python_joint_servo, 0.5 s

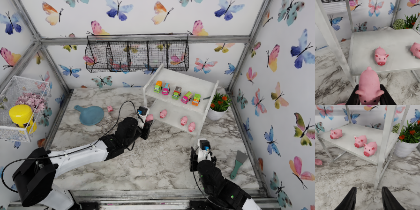R joints 47 16 21 -30 38 16, 205 -237 187, 94 8 -33, 8 -100 1, 38. L joints -49 91 55 14 -15 -6, 345 -22 206, 78 -51 -36, -55 -84 0, 25. Camera -122 -61 893, 63 -1 -77, -1 -100 0
right.servo_j([0.818, 0.280, 0.359, -0.516, 0.667, 0.275])
right.gripper.move(0.038)
left.servo_j([-0.861, 1.588, 0.964, 0.237, -0.255, -0.103])
left.gripper.move(0.025)

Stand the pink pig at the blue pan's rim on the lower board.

right.servo_j([0.823, 0.284, 0.364, -0.526, 0.658, 0.281])
left.servo_j([-0.866, 1.601, 1.008, 0.207, -0.274, -0.107])
left.gripper.move(0.021)
